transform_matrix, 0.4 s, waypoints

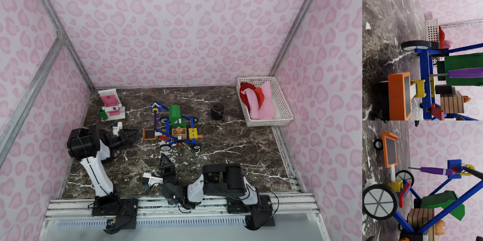R 177 84 118, 96 27 -6, 7 -3 100, 84. L 356 240 61, 54 -83 -13, -1 -16 99, 60. Camera -178 11 986, 55 -1 -83, -2 -100 0
right matrix: -0.265 0.065 0.962 0.177 0.963 -0.027 0.267 0.084 0.044 0.998 -0.055 0.118; gripper: 0.084
left matrix: 0.844 -0.013 0.536 0.356 0.527 -0.161 -0.834 0.240 0.097 0.987 -0.129 0.061; gripper: 0.060

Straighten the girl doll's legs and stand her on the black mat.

right matrix: -0.265 0.065 0.962 0.177 0.963 -0.027 0.267 0.084 0.043 0.998 -0.055 0.118
left matrix: 0.852 0.010 0.524 0.344 0.519 -0.159 -0.840 0.248 0.075 0.987 -0.141 0.060
